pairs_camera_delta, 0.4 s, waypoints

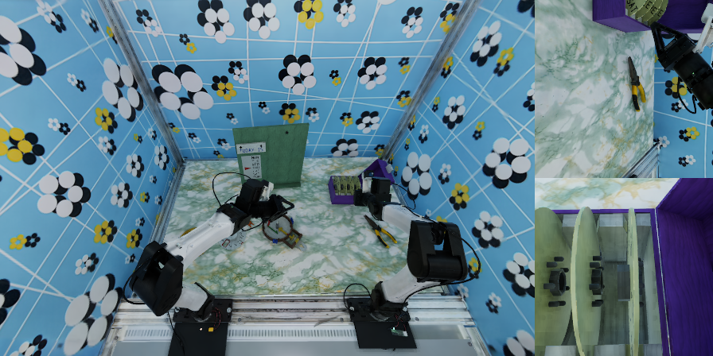R 412 71 966, 4 -15 99, 100 3 -4, 19. L 74 113 795, 83 6 56, 49 -56 -67, 44. Camera 893, -2 -64 -77

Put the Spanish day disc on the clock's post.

R: position x=+6 y=-7 z=-9 rotation rx=+1.3 ry=-0.5 rz=-1.0 grip=+1 | L: position x=+0 y=+0 z=+0 rotation rx=-0.1 ry=-0.4 rz=-0.1 grip=+1
